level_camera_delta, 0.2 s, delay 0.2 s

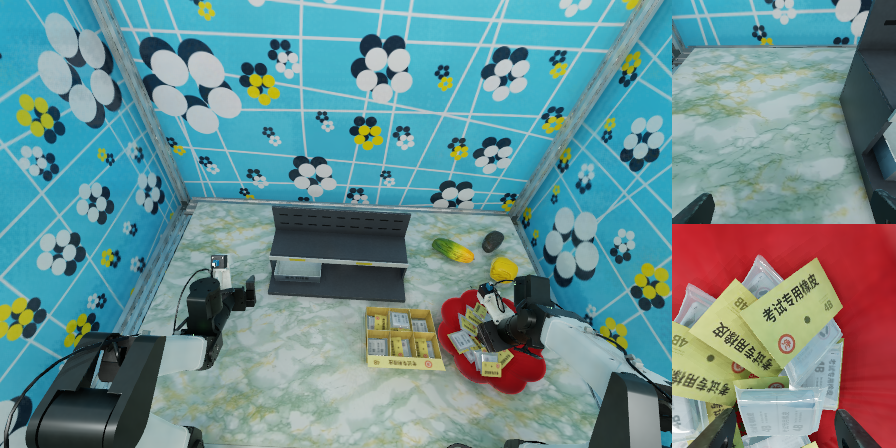R 412 758 327, 4 95 32, 96 -12 25, 59. L -244 715 448, 1 40 92, 100 -1 -1, 93. Camera 797, 2 74 67, 100 -3 0

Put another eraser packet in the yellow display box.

R498509493498500500489 L500500500500500500500
